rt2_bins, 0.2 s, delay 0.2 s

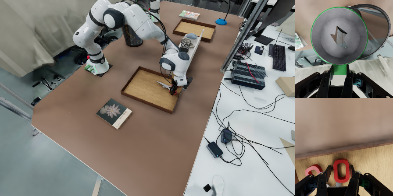R 694 -464 19, -2 1 -100, -8 -100 -1, 53. L 56 63 410, -57 0 -82, -11 -99 8, 33. Camera 839 -1129 866, -29 49 -82, 87 49 -1

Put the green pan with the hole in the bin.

0 128 128 128 128 128 128 101 113 115 116 127 133 127 254
